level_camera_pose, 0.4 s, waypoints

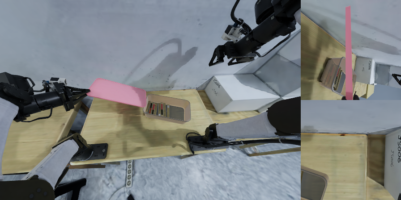R 322 234 379, -7 90 43, 99 2 10, 92. L -278 304 266, 63 37 68, 33 -92 19, 5. Camera 531, 0 81 59, 100 0 0
R580558345493590543599502510092 L430576316563537568533408519005

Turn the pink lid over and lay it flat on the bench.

L414597313568525569533406501000
